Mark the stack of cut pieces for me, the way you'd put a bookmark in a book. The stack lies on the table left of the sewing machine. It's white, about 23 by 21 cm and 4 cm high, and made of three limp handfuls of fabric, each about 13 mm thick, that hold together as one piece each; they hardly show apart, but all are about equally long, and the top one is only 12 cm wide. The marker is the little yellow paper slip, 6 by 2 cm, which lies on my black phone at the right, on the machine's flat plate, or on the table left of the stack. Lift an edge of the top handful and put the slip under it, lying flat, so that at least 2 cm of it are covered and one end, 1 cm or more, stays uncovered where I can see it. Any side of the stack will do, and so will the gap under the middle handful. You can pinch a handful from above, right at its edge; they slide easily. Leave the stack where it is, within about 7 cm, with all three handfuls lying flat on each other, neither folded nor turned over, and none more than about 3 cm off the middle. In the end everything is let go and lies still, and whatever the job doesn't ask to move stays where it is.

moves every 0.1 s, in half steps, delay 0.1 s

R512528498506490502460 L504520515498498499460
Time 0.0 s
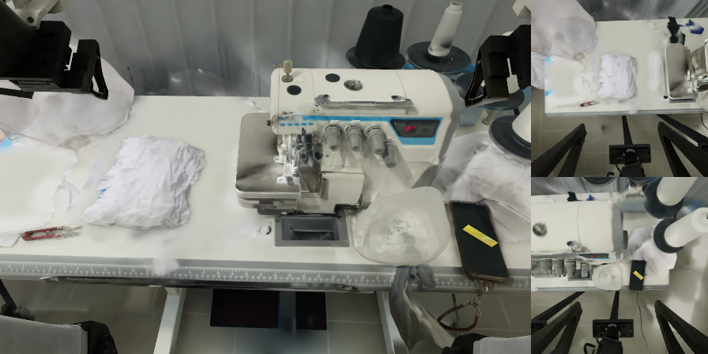C548 R571562338500590544600503495093 L434561345501589546600502494093

R525554498510480502460 L508542527496494500460
R527562499514474504460 L509552534494492499460
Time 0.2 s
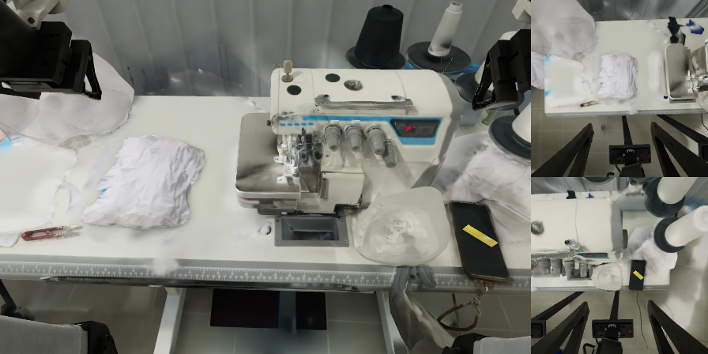C548 R573565337499590543600504495065 L434562345501589545600501495065

R524554510523464503481 L510558543494490499475
R522548520532458503490 L506556551497488501484
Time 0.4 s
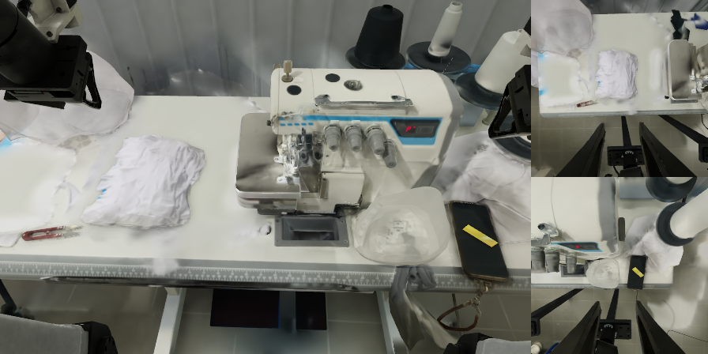C548 R576573335496591542600506498041 L436567347501591542600501495039

R520544520530458502500 L505550548497488501500
R520546520532456503500 L507552549498488499500
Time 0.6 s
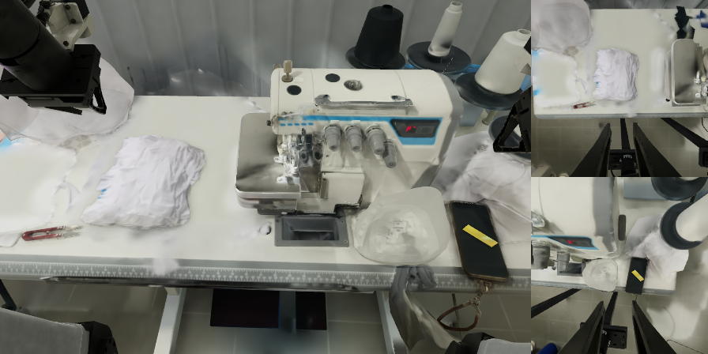C548 R579579334491589544600508505036 L437572350501592540600500497030

R519548521534454502500 L506554551500486500500
R518548519530456502500 L507552544498488499500
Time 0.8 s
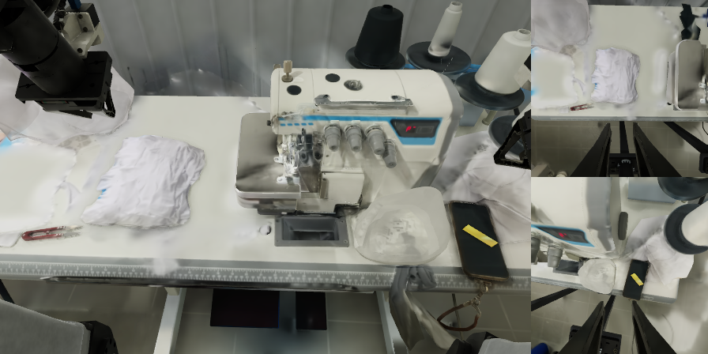C548 R581584334486587547599509512036 L437576353500592538600500499030

R518552519530454502500 L508554547497488501500
R520556520532454503500 L508554552497488501500
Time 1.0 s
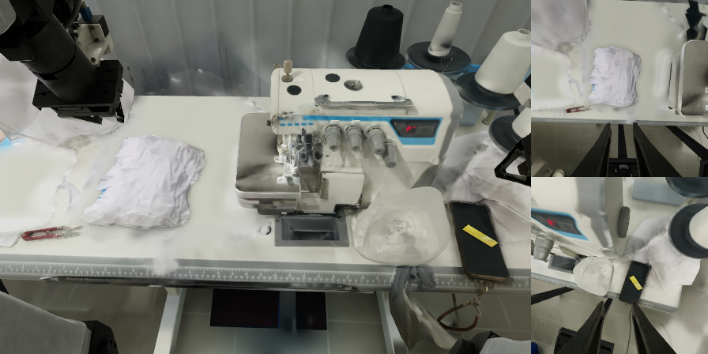C548 R584589334481585550597509521036 L438581356499593537600500501030

R518556514529458504500 L509554545497488501500
R519558512529458504500 L509558545497488501500
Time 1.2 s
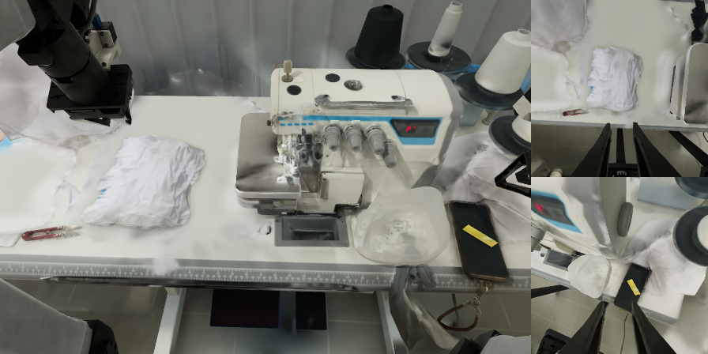C548 R586595334476582551595510529036 L439585360499593535600500504030

R520556513531456505500 L509558545497488501500
R519554512529460504500 L507554544497488501500
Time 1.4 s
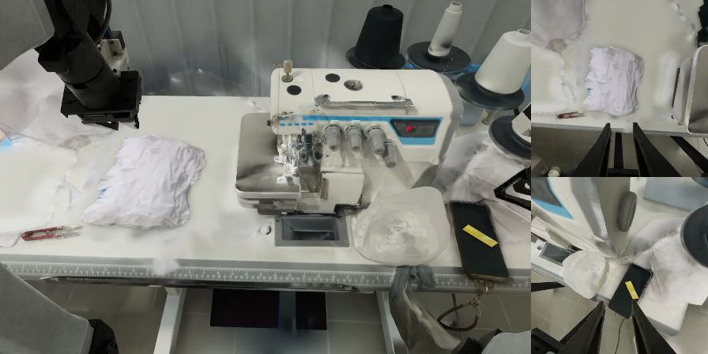C548 R589600334470580552592510537036 L440590363498594534600500506030

R518558508528458506500 L509558545496488500500
R515554506529460504500 L508558543496488500500
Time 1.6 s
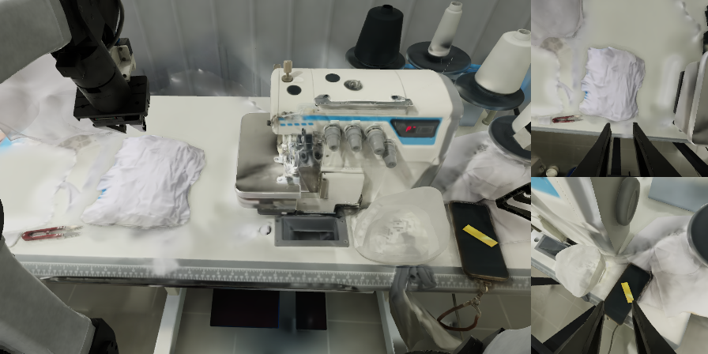C548 R592606334465577553589510545036 L441594366497595533600500508030

R515552506528462506500 L507554538496488500500
R508530508524472504500 L506538527497490501500
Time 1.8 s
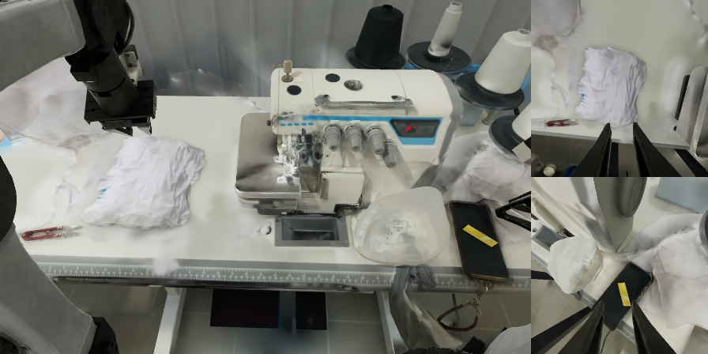C548 R594613334459575553584509553036 L441599369497595531599500510030

R505518509523476503500 L503530523499492502500
R509508510523480501500 L504526521499494502500
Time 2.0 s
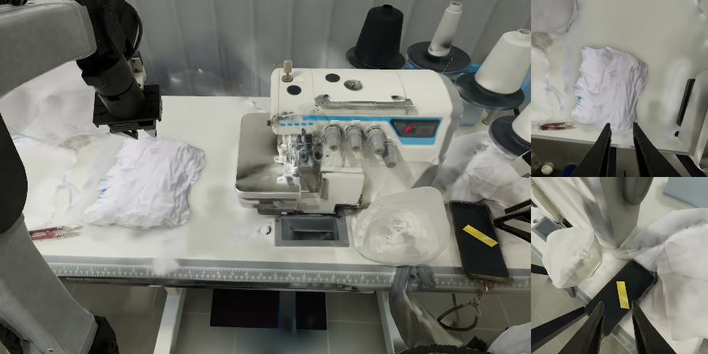C548 R595617333455573552580508559036 L442602371496595530599500512030

R511510509520482504500 L505530519497494503500
R509512508517484505500 L504530517497494503500
